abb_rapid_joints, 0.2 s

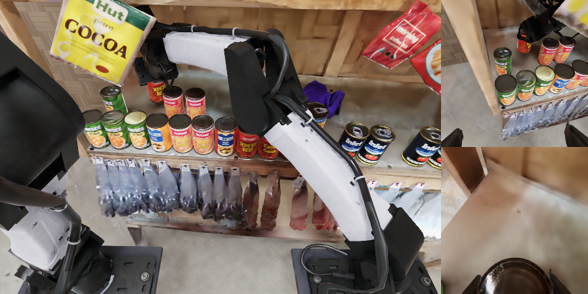R joints 44 154 141 -33 14 13, 513 213 89, 66 31 -68, 43 -90 1, 54. L joints 70 68 54 -72 62 85, 203 355 222, 84 -26 -48, -29 -96 1, 86. Camera -129 12 494, 67 1 -74, 2 -100 0
T_ROB_R: MoveAbsJ [44.5,153.7,141.2,-32.7,14.5,12.7], vmax, fine, tool0;
T_ROB_R: g_MoveTo 53.9;
T_ROB_L: MoveAbsJ [70.4,68.2,53.8,-71.9,61.8,85.1], vmax, fine, tool0;
T_ROB_L: g_MoveTo 85.6;

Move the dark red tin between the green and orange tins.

T_ROB_R: MoveAbsJ [45.0,148.5,138.5,-30.4,7.2,5.4], vmax, fine, tool0;
T_ROB_R: g_MoveTo 42.3;
T_ROB_L: g_MoveTo 85.9;
